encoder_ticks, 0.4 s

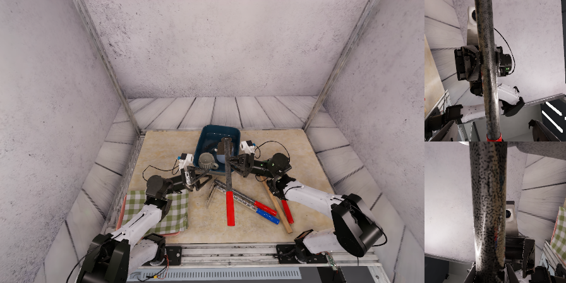R joints 32 81 42 51 -48 92, 272 3 309, 19 97 14, 14 12 -98, 22. L joints -17 62 23 59 59 -98, 219 88 297, 20 -96 18, -20 14 97, 70. Camera -138 70 896, 66 0 -75, -1 -100 -1
2407,2975,2531,2624,1507,3092,22,1851,2749,2309,2722,2721,930,70

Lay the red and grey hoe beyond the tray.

2401,2975,2521,2691,1513,3109,0,1821,2748,2308,2721,2721,930,70
